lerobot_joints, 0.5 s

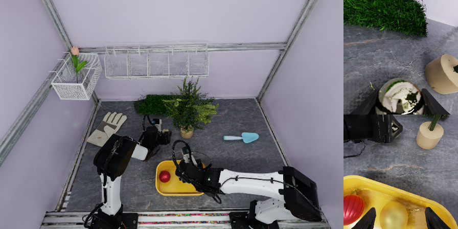R joints 68 84 48 -19 34 38, 219 -16 99, 70 22 -68, 31 -95 1, 69. L joints -24 116 48 40 6 -22, 446 84 30, 76 -45 -46, -29 -88 38, 56. Camera -121 46 879, 64 0 -77, -1 -100 -1
{"right_j1.pos": 68.4, "right_j2.pos": 84.3, "right_j3.pos": 48.3, "right_j4.pos": -19.1, "right_j5.pos": 34.4, "right_j6.pos": 38.0, "right_grip.pos": 75, "left_j1.pos": -24.2, "left_j2.pos": 115.6, "left_j3.pos": 48.3, "left_j4.pos": 40.2, "left_j5.pos": 5.5, "left_j6.pos": -22.1, "left_grip.pos": 61}

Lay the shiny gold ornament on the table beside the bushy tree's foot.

{"right_j1.pos": 68.4, "right_j2.pos": 84.3, "right_j3.pos": 48.3, "right_j4.pos": -19.1, "right_j5.pos": 34.4, "right_j6.pos": 38.0, "right_grip.pos": 76, "left_j1.pos": -24.0, "left_j2.pos": 117.4, "left_j3.pos": 47.9, "left_j4.pos": 43.4, "left_j5.pos": 5.9, "left_j6.pos": -22.0, "left_grip.pos": 79}
